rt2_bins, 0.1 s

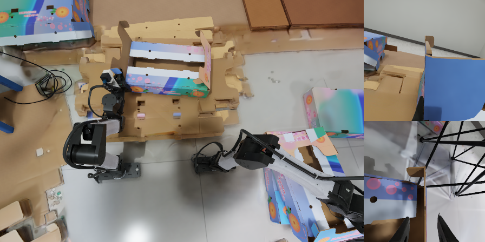R -261 -647 287, -32 -74 -59, -83 -8 55, 35. L 406 179 233, 99 -10 13, -14 -96 26, 3. Camera -151 -29 1017, 36 -6 -93, -8 -100 3

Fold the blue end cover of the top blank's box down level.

0 128 128 128 128 128 129 157 128 128 128 128 128 128 255
